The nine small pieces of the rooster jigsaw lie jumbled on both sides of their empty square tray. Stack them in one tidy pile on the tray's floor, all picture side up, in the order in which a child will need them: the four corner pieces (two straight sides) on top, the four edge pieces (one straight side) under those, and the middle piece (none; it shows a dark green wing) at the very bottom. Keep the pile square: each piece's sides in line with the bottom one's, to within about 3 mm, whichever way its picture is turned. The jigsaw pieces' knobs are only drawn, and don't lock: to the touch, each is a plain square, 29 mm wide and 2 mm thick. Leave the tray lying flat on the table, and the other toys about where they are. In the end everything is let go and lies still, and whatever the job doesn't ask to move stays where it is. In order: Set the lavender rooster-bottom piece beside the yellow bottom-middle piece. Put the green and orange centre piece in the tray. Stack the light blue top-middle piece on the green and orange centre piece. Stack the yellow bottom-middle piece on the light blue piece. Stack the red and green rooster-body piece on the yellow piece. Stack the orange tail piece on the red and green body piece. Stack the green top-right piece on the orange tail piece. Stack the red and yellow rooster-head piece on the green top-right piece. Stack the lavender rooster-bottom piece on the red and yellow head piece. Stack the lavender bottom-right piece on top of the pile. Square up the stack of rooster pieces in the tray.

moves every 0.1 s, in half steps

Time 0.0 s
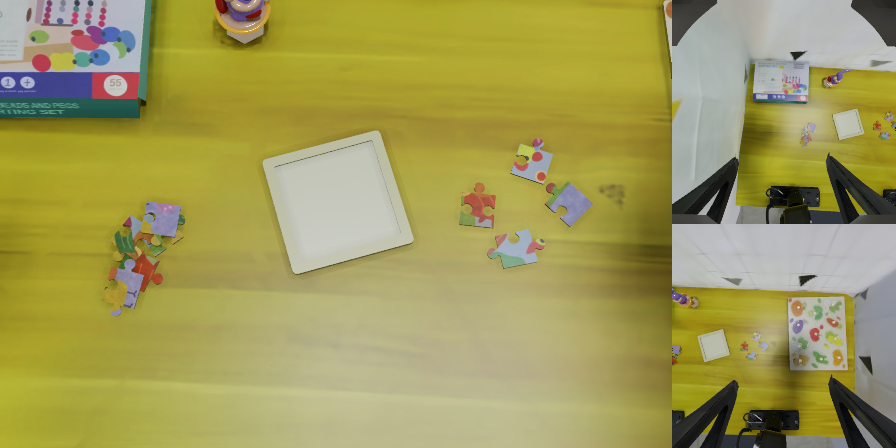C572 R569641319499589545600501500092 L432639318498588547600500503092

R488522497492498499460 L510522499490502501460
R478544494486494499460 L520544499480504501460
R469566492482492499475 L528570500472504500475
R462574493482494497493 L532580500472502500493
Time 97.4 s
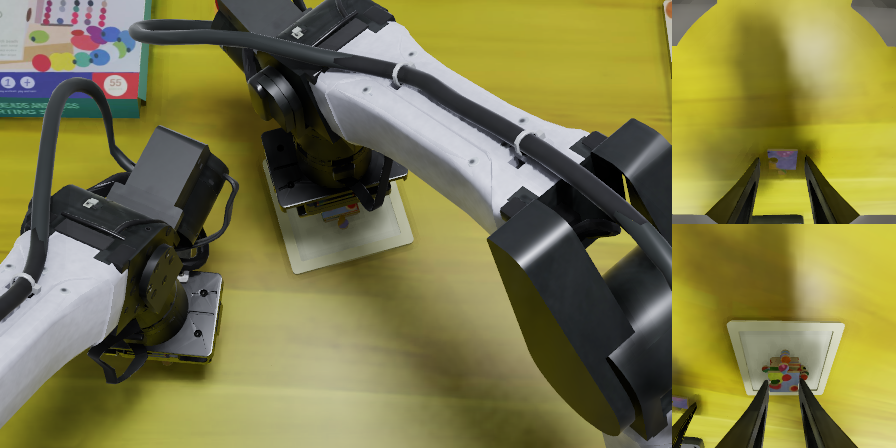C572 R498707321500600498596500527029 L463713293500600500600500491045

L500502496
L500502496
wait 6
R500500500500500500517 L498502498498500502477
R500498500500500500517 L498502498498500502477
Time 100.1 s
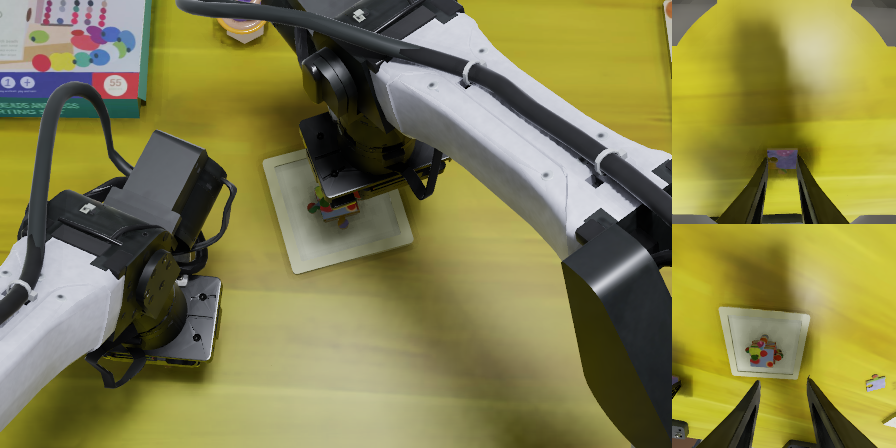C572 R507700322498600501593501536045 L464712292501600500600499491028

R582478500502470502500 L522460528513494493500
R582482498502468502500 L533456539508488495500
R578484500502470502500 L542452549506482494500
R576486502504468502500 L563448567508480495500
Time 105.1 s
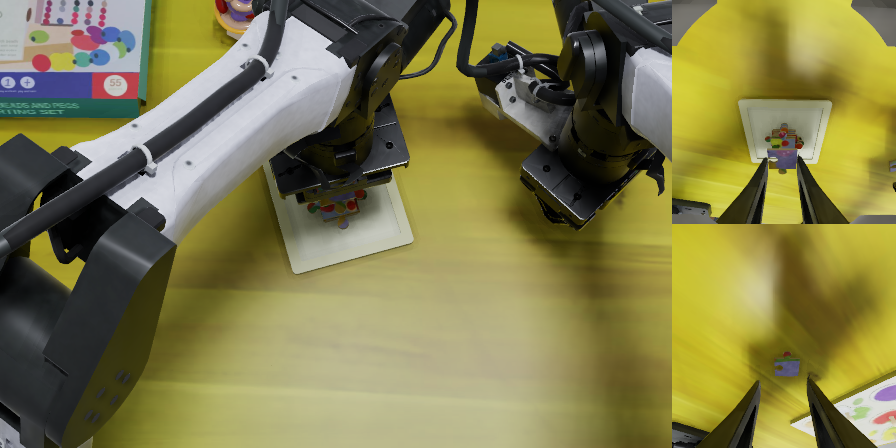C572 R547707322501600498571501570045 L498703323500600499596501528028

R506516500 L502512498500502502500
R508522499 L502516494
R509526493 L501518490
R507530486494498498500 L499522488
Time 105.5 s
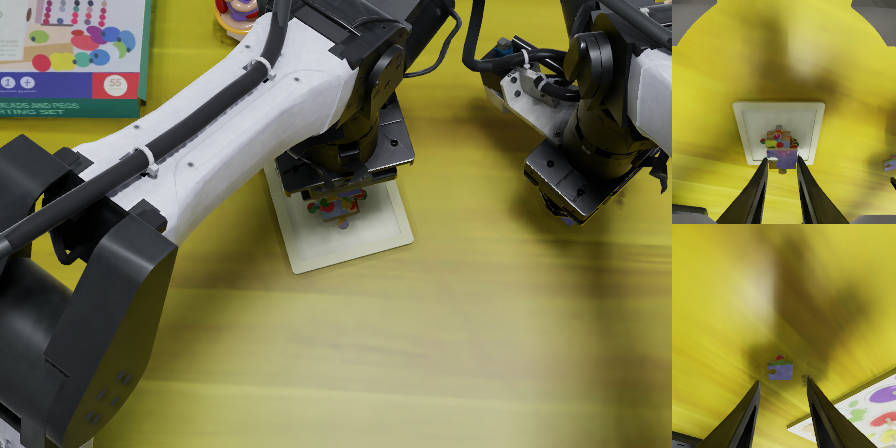C572 R548707323500600501572499570045 L499703324501600501596499527028

R503532484494498498500 L495526488496502504500
R503534484492498497500 L493528485494502504500
R503534482490498497500 L489530481492502505500
R503532484492498497500 L489528481491502507500
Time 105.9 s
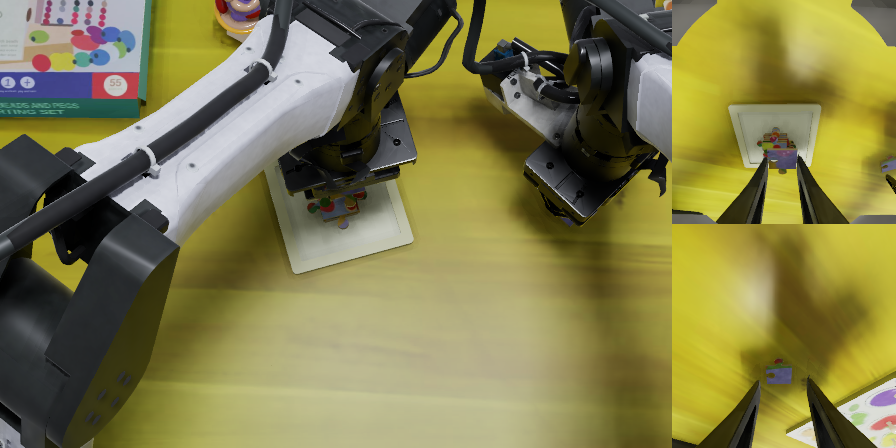C572 R548708324500600502572498570045 L500704324502600502596498527028

R503532482490498497500 L487528483493502508500
R503532480490498497500 L487528483493502508500
R503530482490498497500 L487528481491502507500
R503528480488500497500 L489526481492502505500
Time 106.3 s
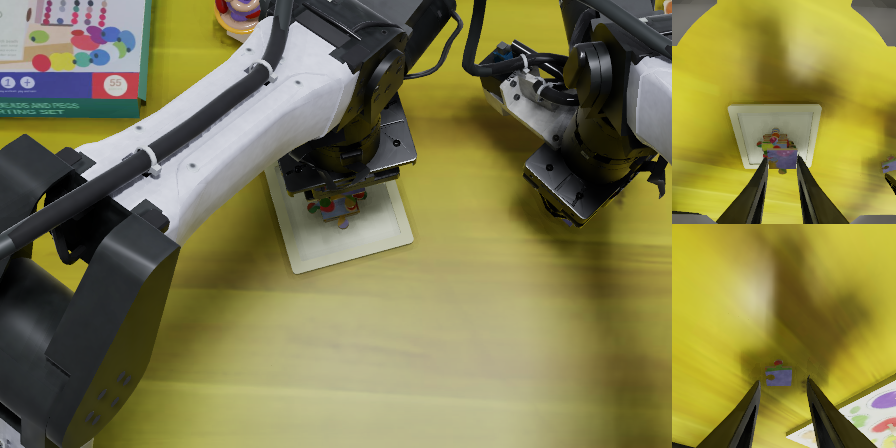C572 R548709324500600503572498570045 L499705324502600502596498527028

R503528482490500497500 L489524481492502505500
R503528482490500497500 L491522485494502506500
R503522484490498497500 L495516492496502504500
R501512492 L496512494
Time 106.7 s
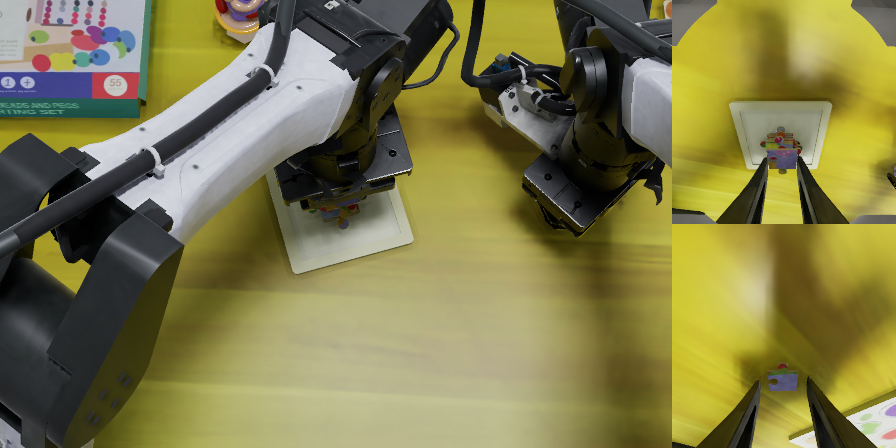C572 R548712322500600499571501570045 L498706322500600500596500527028

R500506496 L498510496
L500508498
L500508498
L500504500
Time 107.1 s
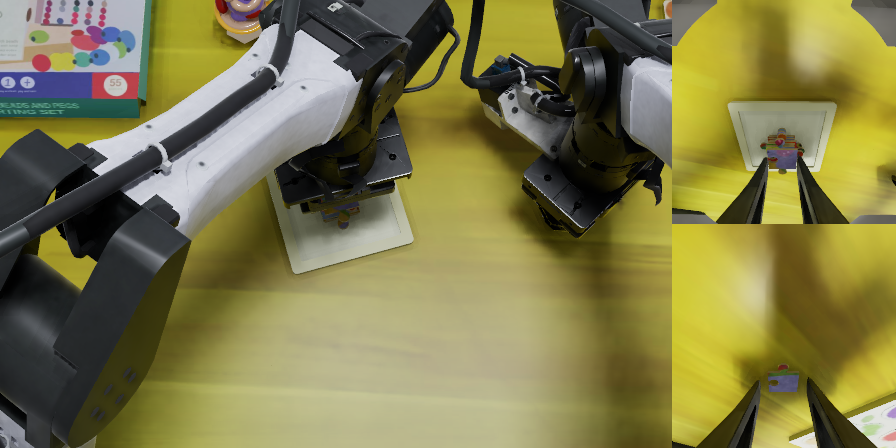C572 R548712322500600498571501570045 L498707322500600499596501527028

hold
hold
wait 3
R502502498500500500477 L500500500500500500518
R502502498500500500477 L500500500500500500518
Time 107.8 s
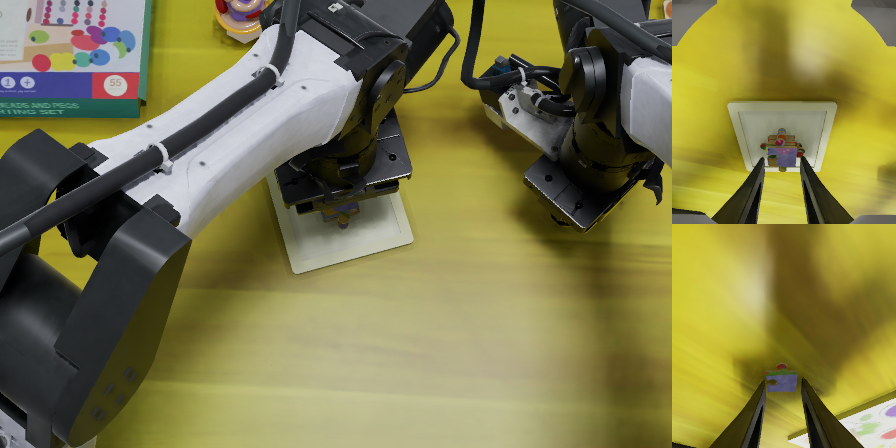C572 R549712322502600498571500570032 L498707322499600499596501527040

R498500498500500502489 L500500500500500500510
R498500498500500502494
R498500498500500502494
R498500498500500502494
R496500498500500502504
hold
L500494502
L502488502502500498500
L504478504504500496500
L504468506506500494500
R498494500502502502500 L505456508511500491500
R498488502504502502500 L507444509513500489500
R498480506508500503500 L486432503511500491500
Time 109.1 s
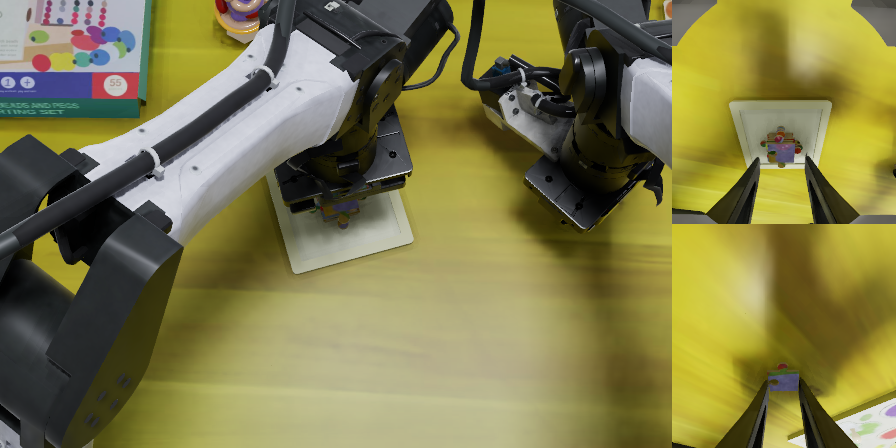C572 R549712322501600498571500570029 L499705322501600501596499526045

R497470512514500503500 L464428495506500494500
R481460513512508503500 L439440485
R467452518512516501500 L419454482
R458448521512520501500 L413464479502498500500
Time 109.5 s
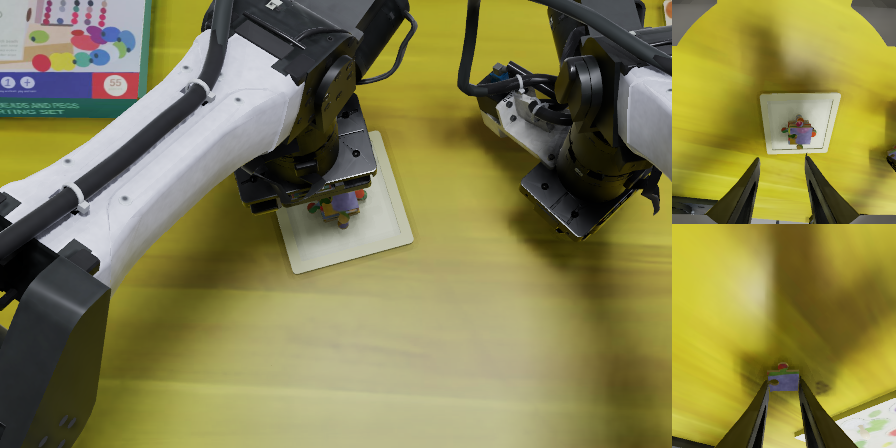C572 R547712319501600496573501568029 L490699320502600502597497526045

R438440529514524501500 L413470478
R423434536516528501500 L413476478
R417434538516530503500 L413480478500500500500
R415444534514532503500 L413482478
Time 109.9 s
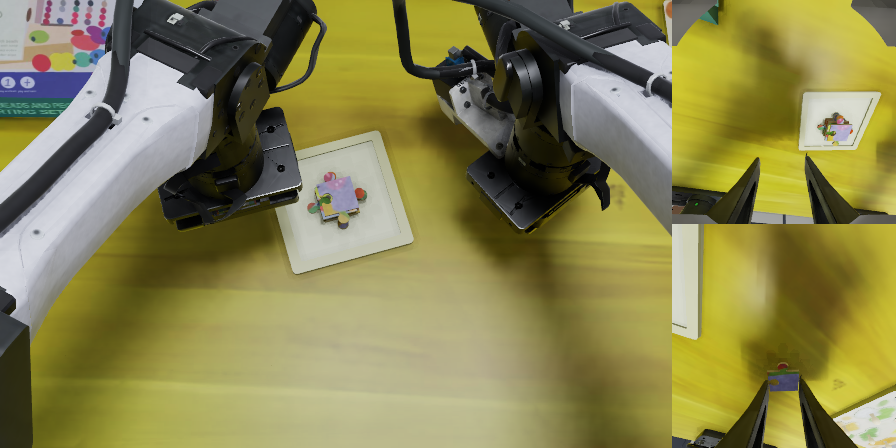C572 R536706319501600497578501562029 L477697316501600501596499527045

R414452530512534501500 L412486475
R414460526508532501500 L414488474502502500500
R412464526508532501500 L416488474
R410466525510534503500 L416490474502504500500
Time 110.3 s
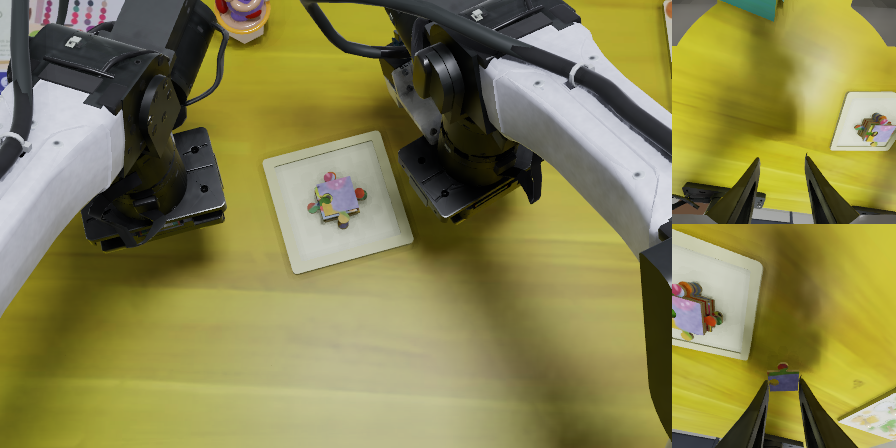C572 R523703320502600497585500553029 L463698312501600499596500528045

R410468525510532503500 L418492474
R410470521508532503500 L439490481502504500500
R412472522508532503500 L459490487
R420472520508528503500 L473490492
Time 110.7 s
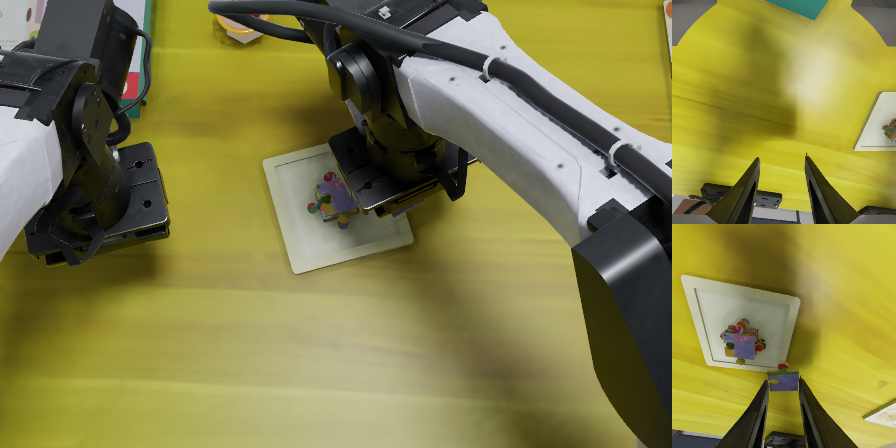C572 R510702320503600496591499542029 L454698309501600499596500527045

R430474521508526505500 L479490492502502502500
R440474520508524505500 L481488493
R449476518508522505500 L481488493
R452476519508518505500 L481488493
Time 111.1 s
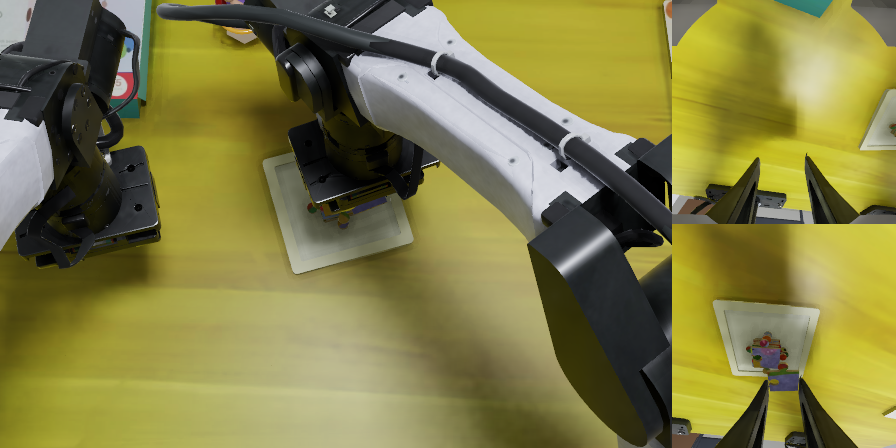C572 R503702320503600495594499533029 L453699309501600498597500525045

R459476517508516505500 L482488493
R465476517508512505500 L484488493
R471482516508508505500 L484488493
R475488518508506505500 L484488493
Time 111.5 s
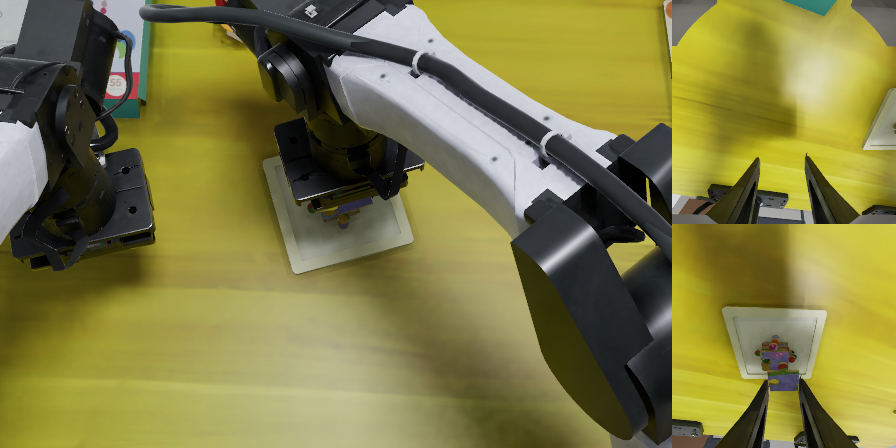C572 R501702320503600495596499529029 L452699308501600498597500525045

R479494518508504505500 L484486495
R479494516508504505500 L486486495
R481490517510502505500 L488488495
R483488513508502503500 L488488495
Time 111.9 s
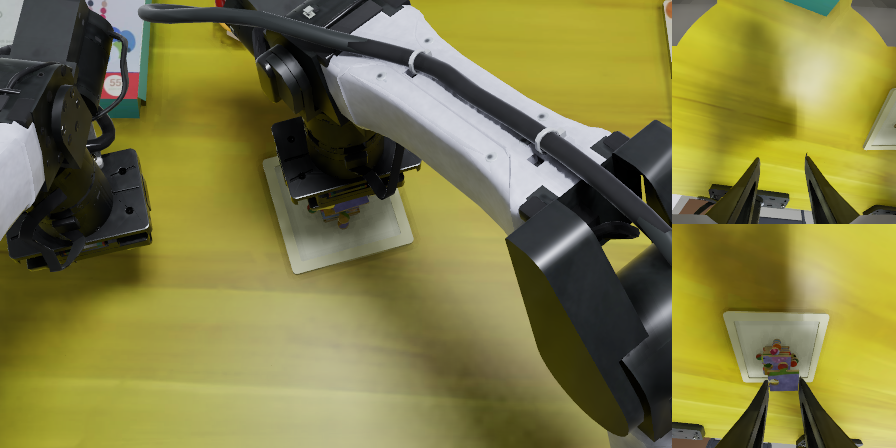C572 R500703320502600495596500528029 L451699308501600498597500525045

R485488511506502502500 L488486495
R485488511506502502500 L492490495
R485488511506502502500 L494494498
R487488511506502502500 L496498498
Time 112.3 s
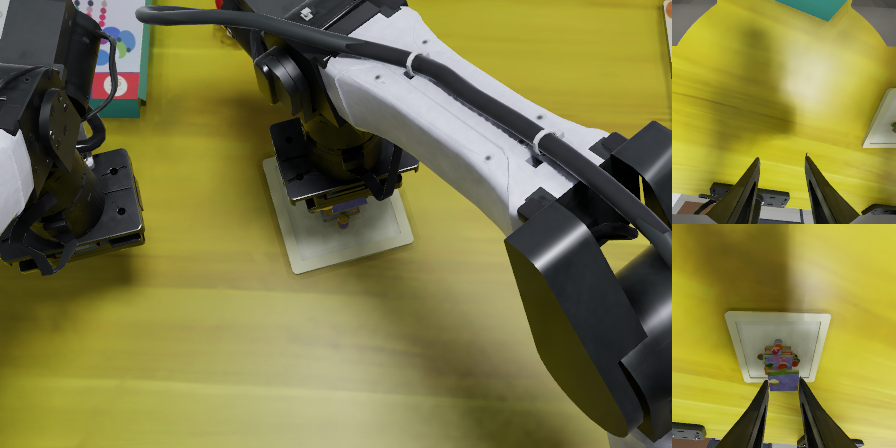C572 R500703320502600495596500528029 L450697308501600500597499526045

R489488511506502502500
R491490511
R495492510
R498496506
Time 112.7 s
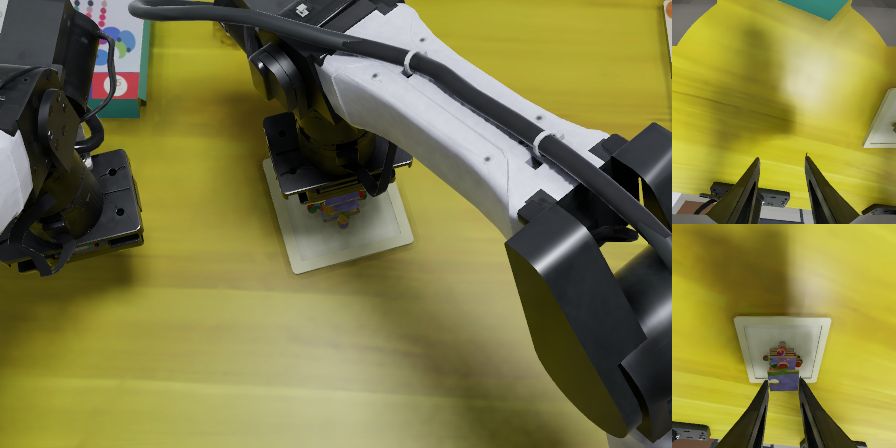C572 R498702321500600497596501527029 L450697308501600500597499526045

hold
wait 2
R500506500
R500512498502504498500
R502518494
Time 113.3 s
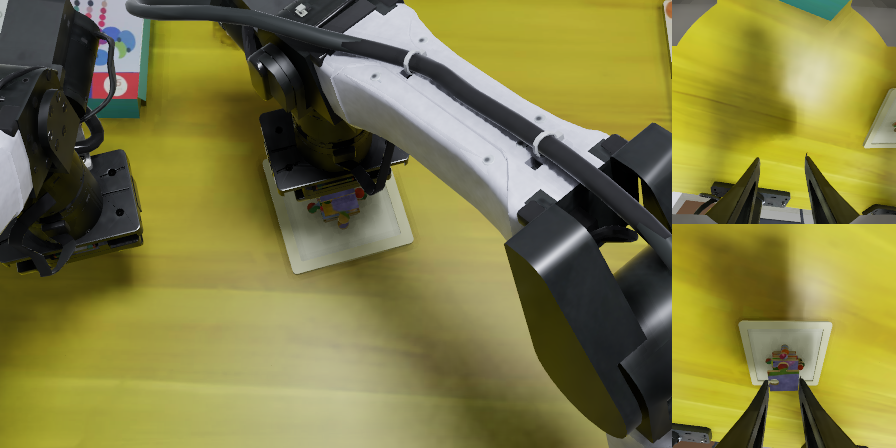C572 R497702322499600499596502526029 L450697308500600500597500526045

R507520488498504496500
R513526487496504494500
R517530485494502494500
R517530485494502494500
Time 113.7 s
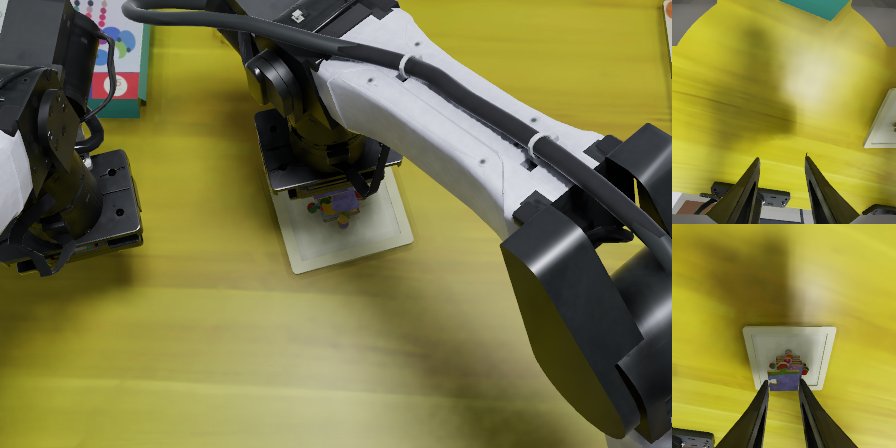C572 R496703323498600500597502525029 L450697308500600500597500526045

R517530483492500493500
R517524483494500494500
R517522483494500494500
R517518483494500494500
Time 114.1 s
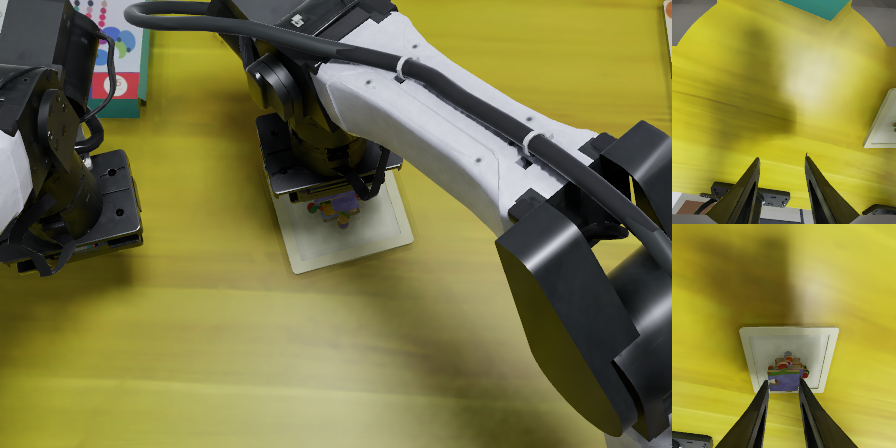C572 R496704323498600500597502525029 L450697308500600500597500526045

R517516485494500494500
R517516485494500494500
R517516485494500494500
R513514489496500496500
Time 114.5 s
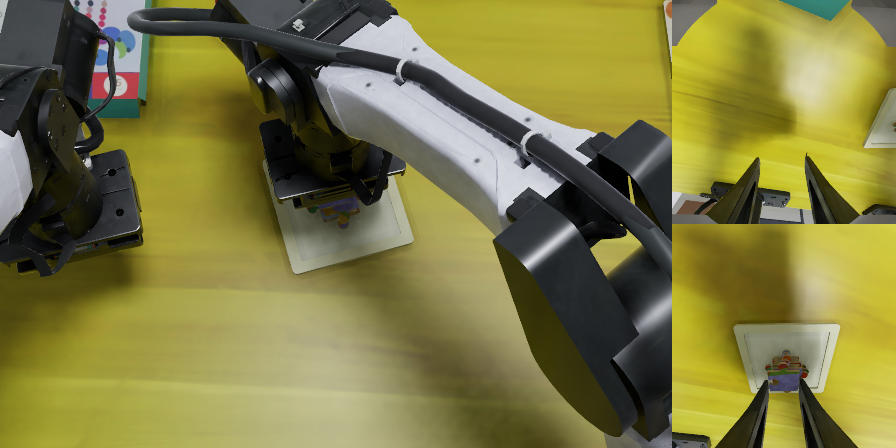C572 R497706321499600498597501525029 L450697308500600500597500526045

R509508493
R506504496
hold
hold
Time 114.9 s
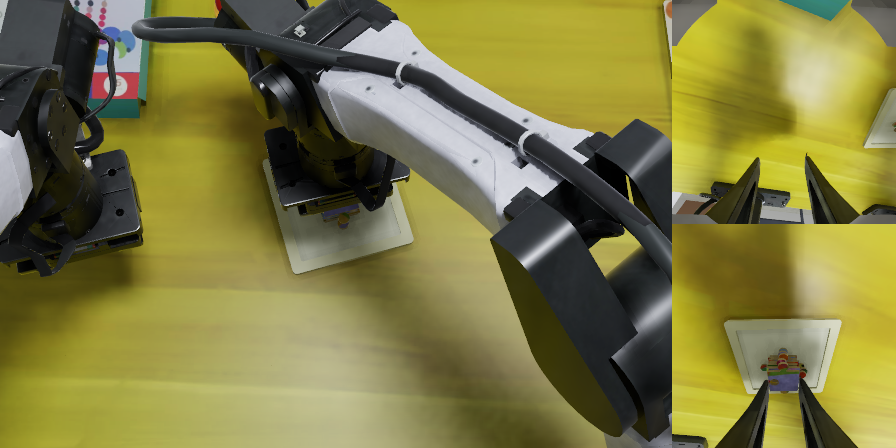C572 R498707321501600497597500525029 L450697308500600500597500526045

hold
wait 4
R500498502500500500517
R500498502500500500517
R500498502500500500511
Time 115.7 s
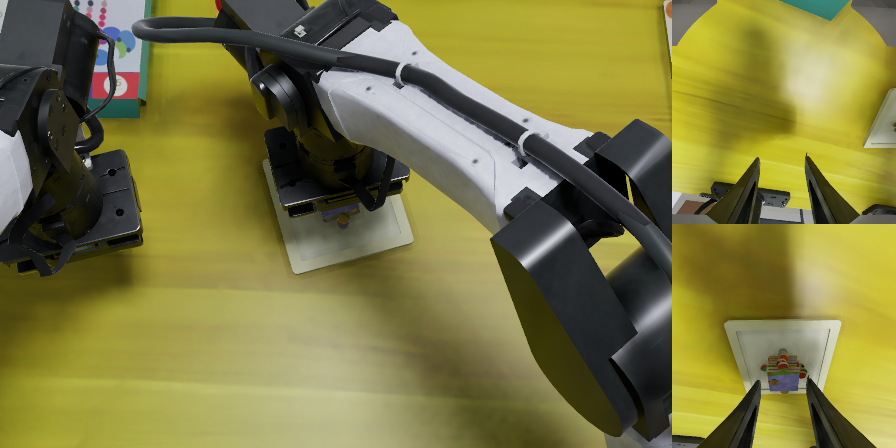C572 R498707321501600498597500525045 L450697308500600500597500526045

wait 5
R498492502502500502500
R498486504
R496476506506500504500
R493466508510500507500
R491454509511500509500
R491444509513500511500
R501434492506500504500
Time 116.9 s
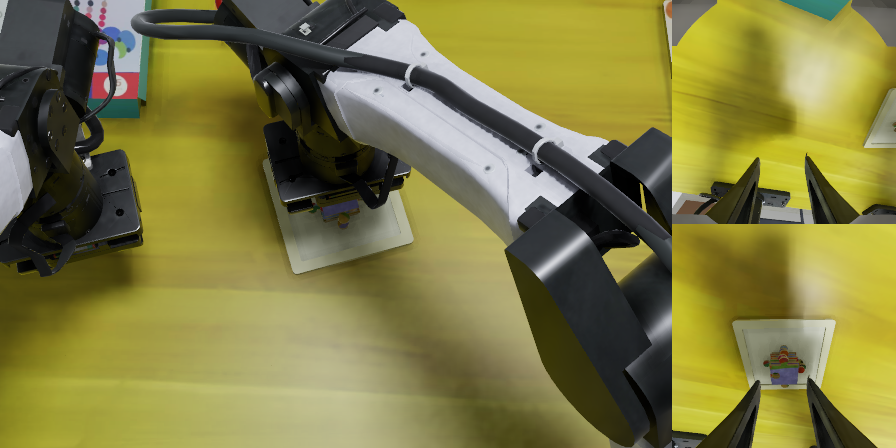C572 R498703321499600500597501525045 L450697308500600500597500526045

R508430475494500496500
R501442484
R486458503506500504500
R484472505508500507500
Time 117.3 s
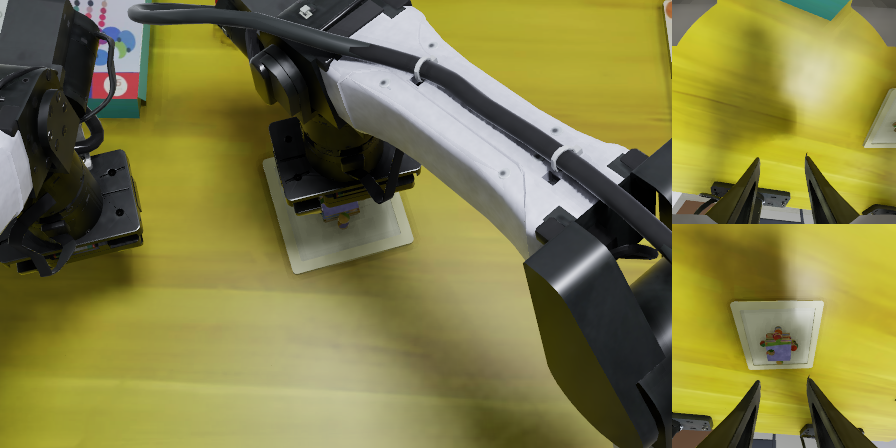C572 R500698318503600496597499525045 L450697308500600500597500526045

R488474501506500506500
R488474501506500506500
R488474501506500504500
R488476501506500504500
R492482501504502504500
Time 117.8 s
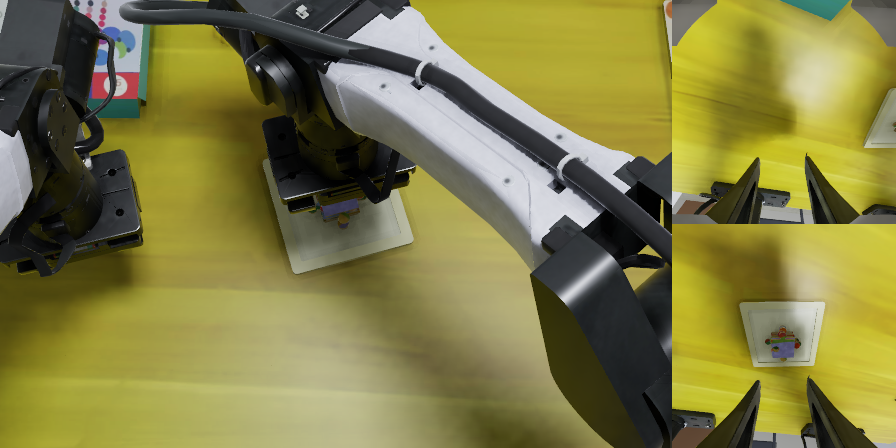C572 R499696318501600498597500525045 L450697308500600500597500526045

R498492502
hold
hold
hold
L478492494
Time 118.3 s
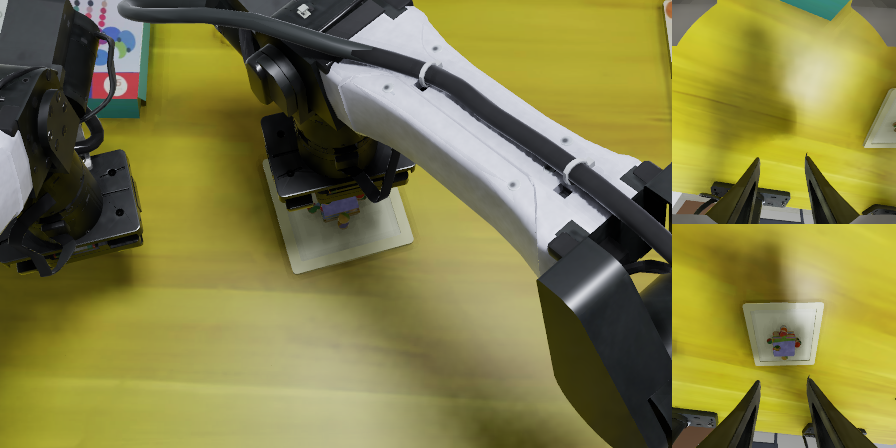C572 R499695318500600498597500525045 L450697307500600499596500527045

L457486491
L441488488
L443496488502506500500
L449504488500510500500
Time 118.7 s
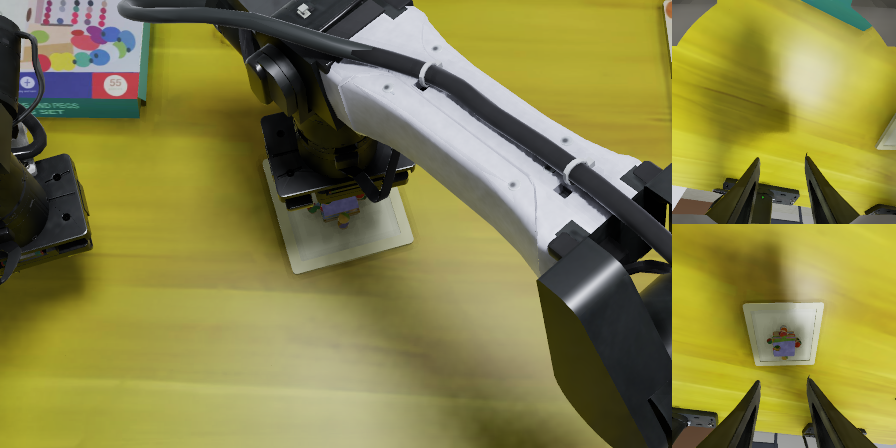C572 R499695318500600498597500525045 L440695305501600500595500531045

L459506489498510500500
L467504491500510500500
L480504495500510500500
L484504495500510500500
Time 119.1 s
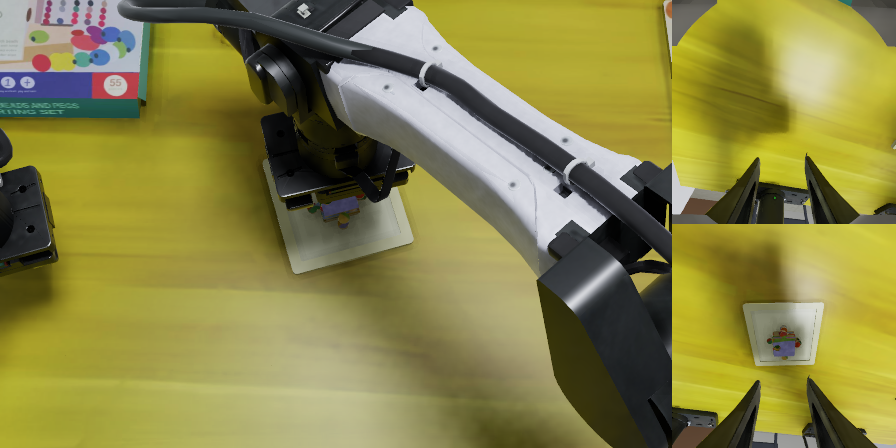C572 R499695318500600498597500525045 L435696304501600499596500529045

L484502497500508500500
L482504499
L484504499
L484504499
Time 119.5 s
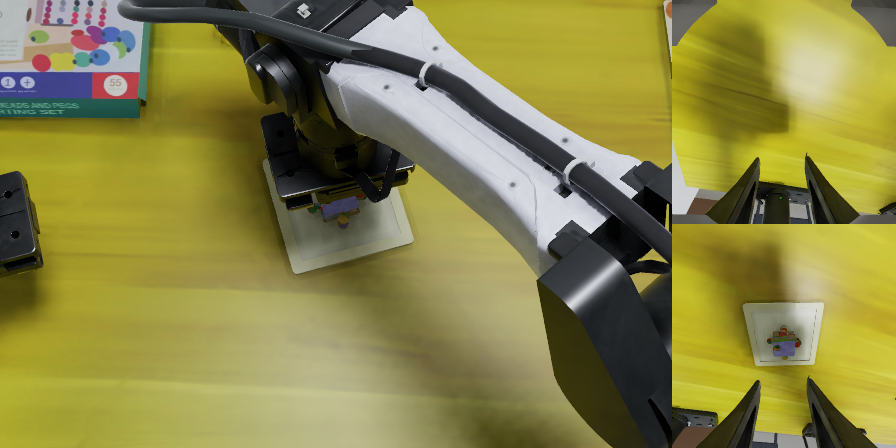C572 R499695318500600498597500525045 L432696303501600498596500528045

L484506499
L488504501
L494504504
L498502506
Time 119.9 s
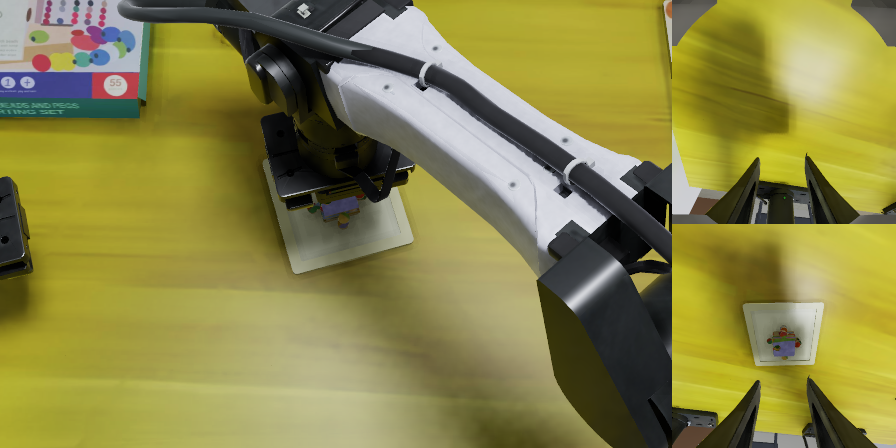C572 R499695318500600498597500525045 L431697302501600498596500527045

L498502506
L498502506
L498502506
L500502506
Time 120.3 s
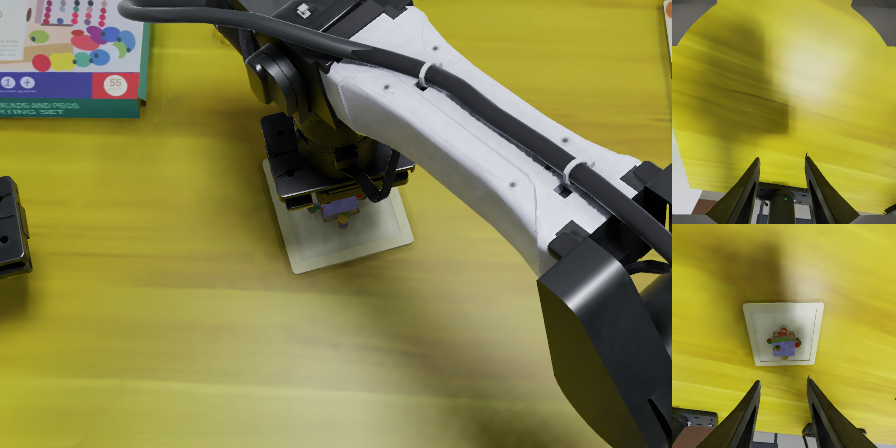C572 R499695318500600498597500525045 L430697302501600499596499526045

hold
hold
hold
R500502500500484500508
R500504500500468500508
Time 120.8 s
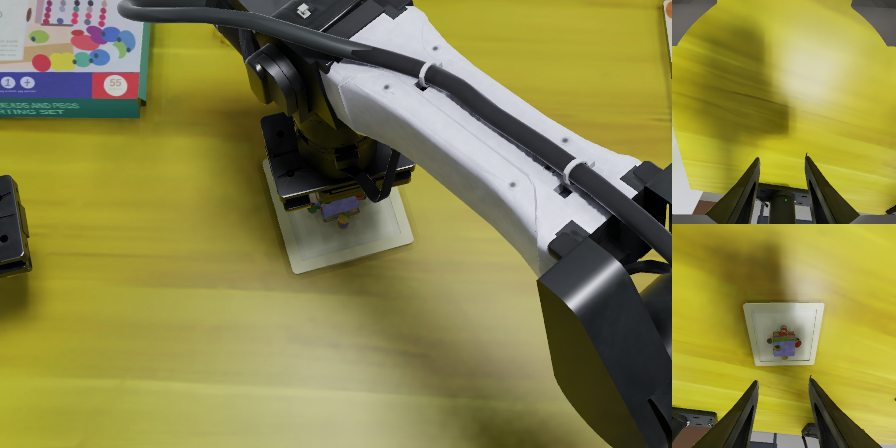C572 R499695318500600498596500527051 L430697303501600499597499526045

R500506502500454500500
R500508502500448500500
R500510502500444498500
R500512502500442498500
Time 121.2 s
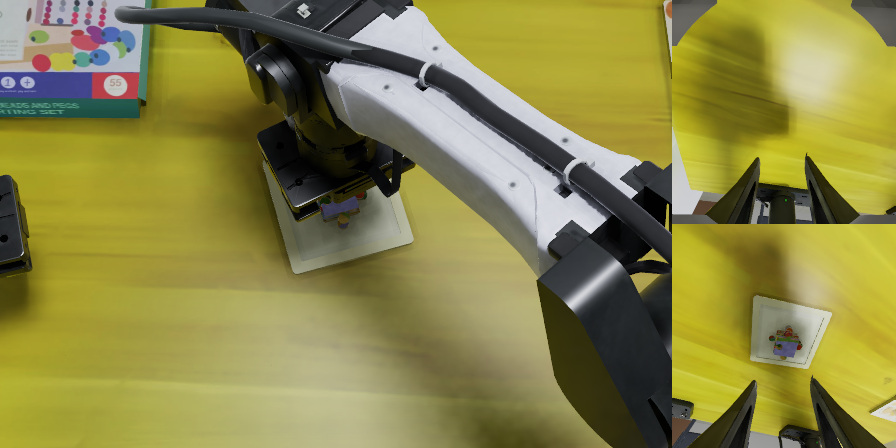C572 R499695318501600498587500548053 L430697303501600499597499526045

R500514502500442498500
R500518504500442498500
R500520504498440500500
R500522504498440498500
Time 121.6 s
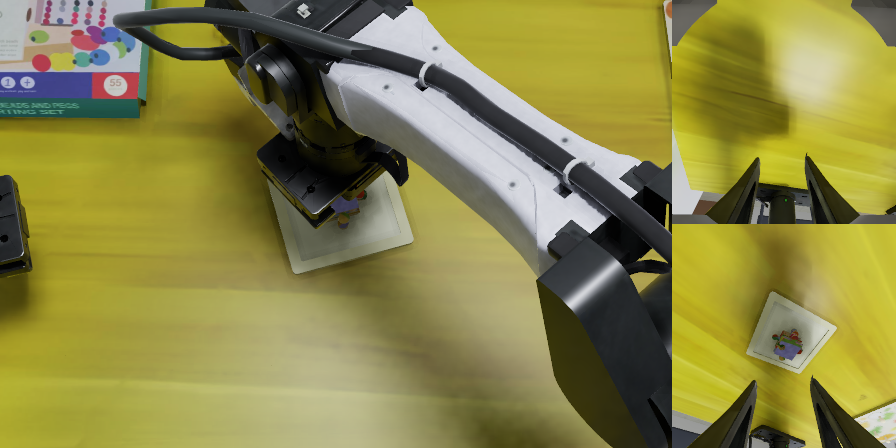C572 R498695319501600499571500570053 L430697303501600499597499526045

R500524502498440498500
R500524502498442498500
R500524502498442498500
R502524502498440496500
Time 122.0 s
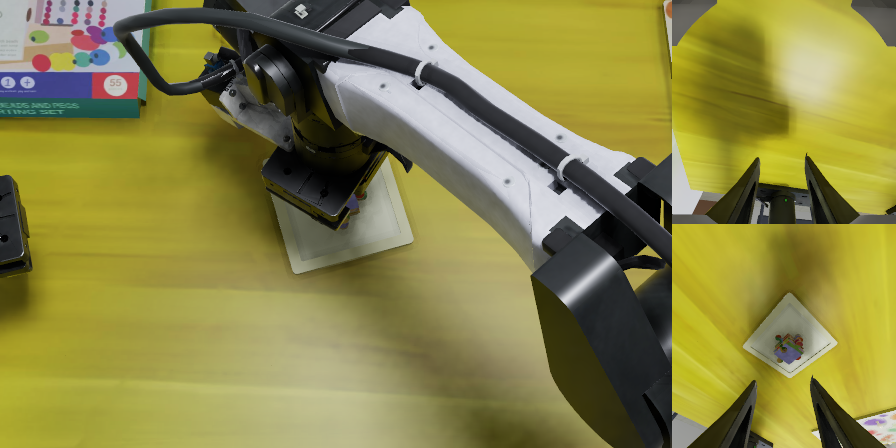C572 R498696319501600499549501587053 L430697303501600499597499526045

R502526502498440498500
R502524502498440498500
R502526500498442498500
R504528500498442496500
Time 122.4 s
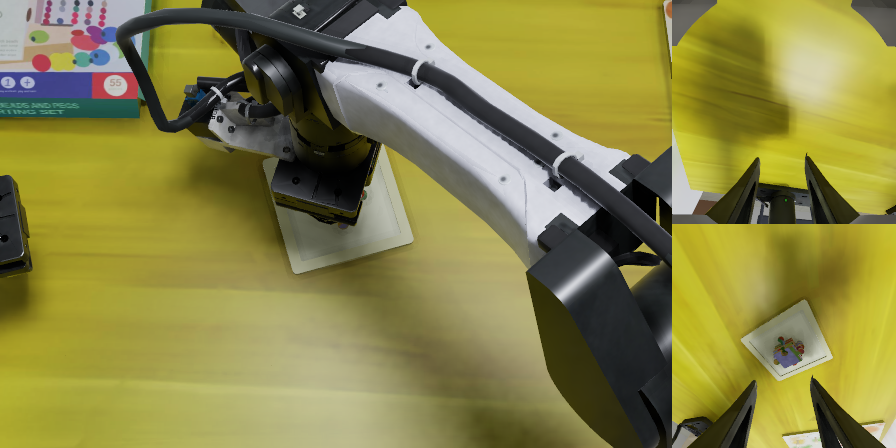C572 R497697320500600500524500597053 L430697303501600499597499526045

R504528498498442496500
R506530496496442496500
R506532496496440494500
R508534497496440494500
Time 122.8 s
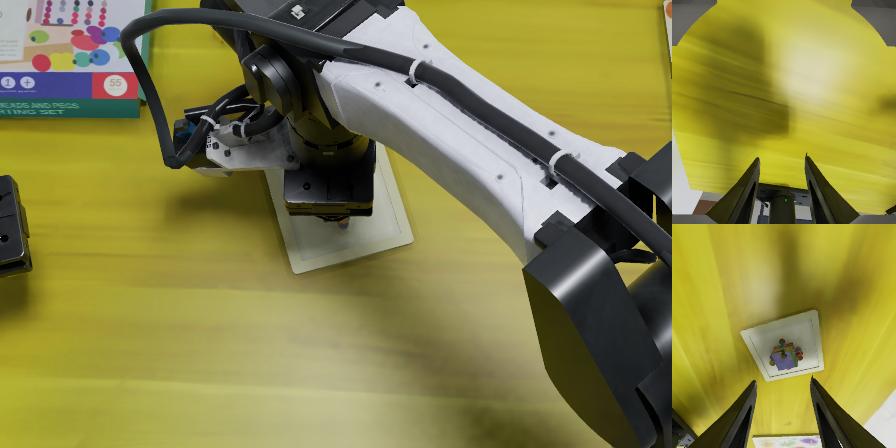C572 R497698321500600501497499600053 L430697303501600499597499526045

R508532495496446494500
R508530495496450494500
R511536493494466494500
R509540493494478494500
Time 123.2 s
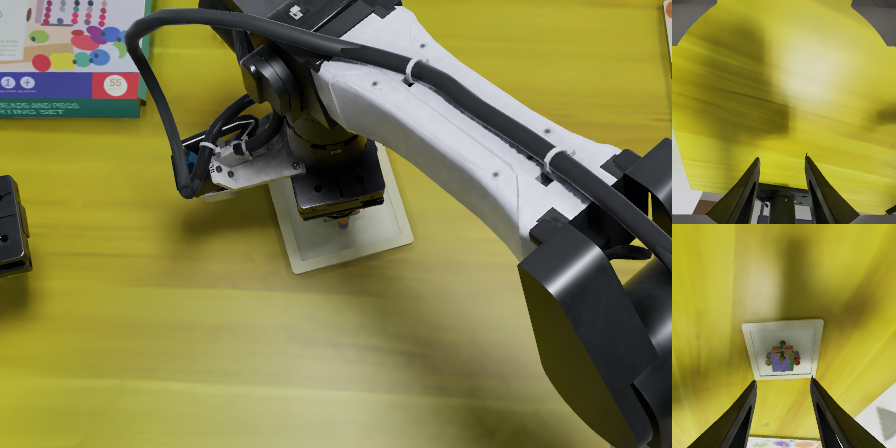C572 R496698322500600502476498597053 L430697303501600499597499526045

R511546491494488494500
R513544489494492494500
R515538487492496493500
R513532487492496493500
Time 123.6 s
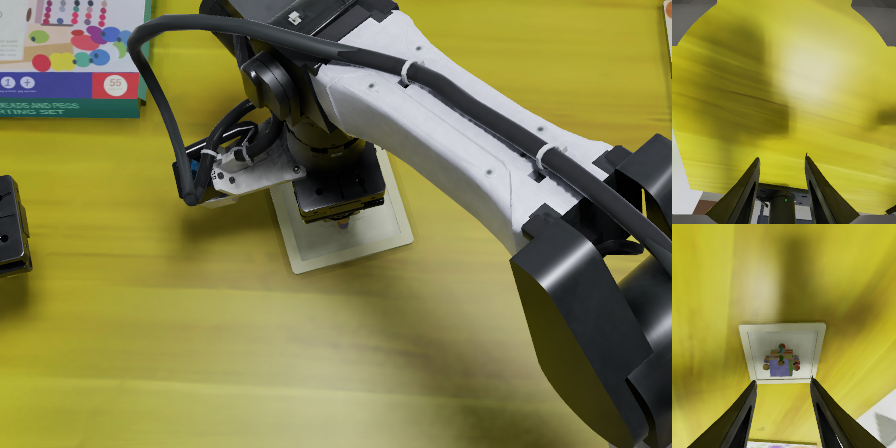C572 R496700322500600502473498596053 L430697303501600499597499526045

R513530487494496494500
R513530489494498494500
R513530487494498494500
R509522491494498496500
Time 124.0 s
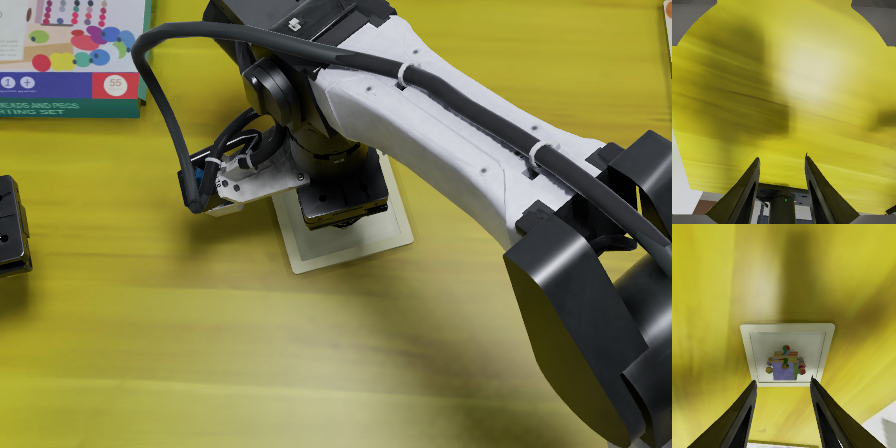C572 R497703321501600500473500596053 L430697303501600499597499526045

R506514494
R502506498
hold
hold
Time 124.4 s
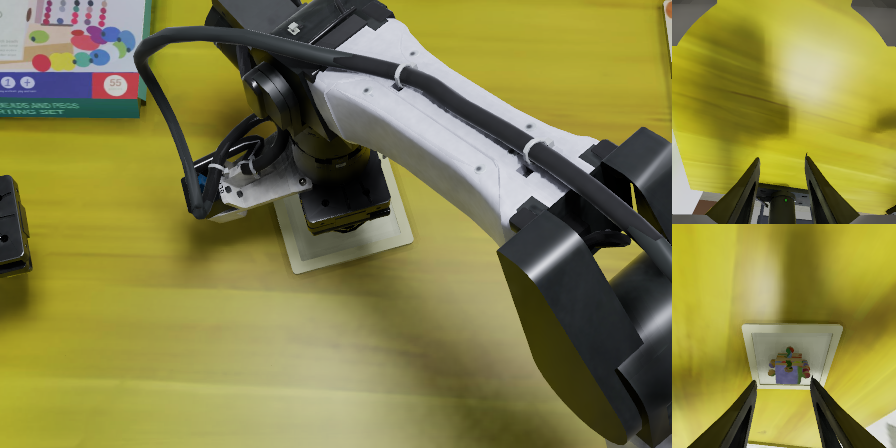C572 R498704321502600499472501596053 L430697303501600499597499526045

hold
R504504506
R507506515
R505512512
R501514508
R498516502
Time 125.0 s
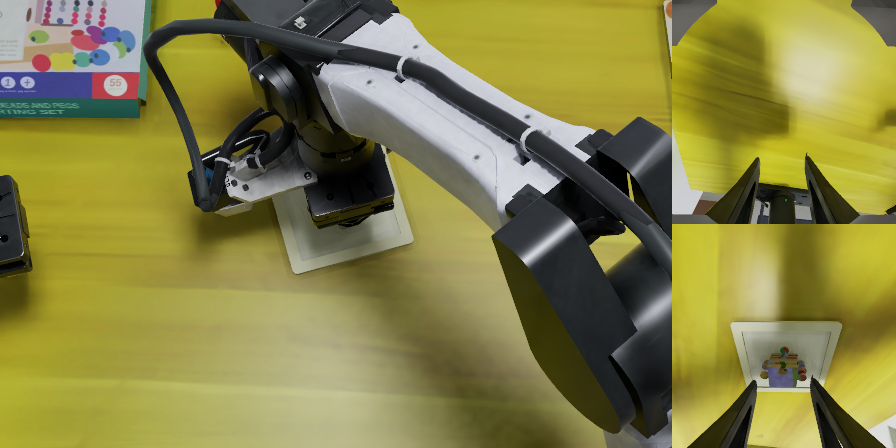C572 R498706322502600499472501596053 L430697303501600499597499526045

R500518498
R500514498
R500512498
R500514500
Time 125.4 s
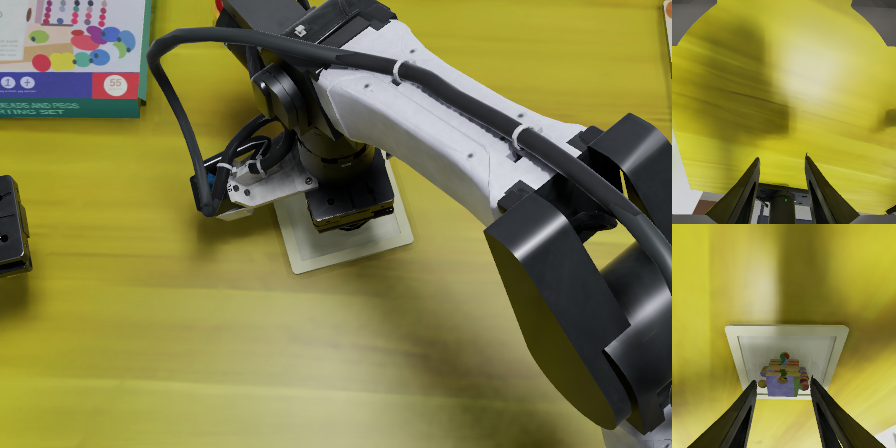C572 R498709322502600499472501596053 L430697303501600499597499526045

R500514498
R500514498
R500512498
R500508500
